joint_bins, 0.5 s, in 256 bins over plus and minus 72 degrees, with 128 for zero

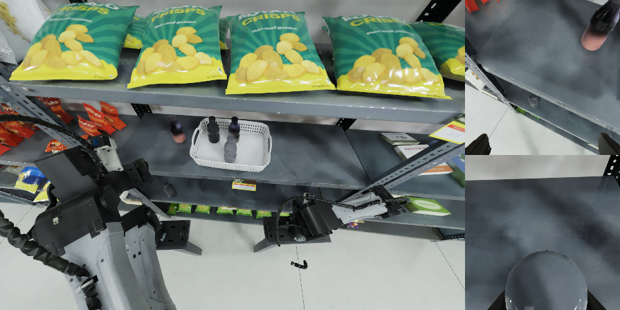R joints -78 188 50 74 -56 -58, 181 -408 -266, 86 -6 -50, -9 -99 -3, 56. L joints 33 13 30 -57 13 6, 157 287 166, 74 22 -63, 33 -94 6, 86. Camera -85 -2 561, 59 -4 -81, -4 -100 2

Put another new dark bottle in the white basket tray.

128 128 128 129 129 129 41 128 128 128 128 128 128 235
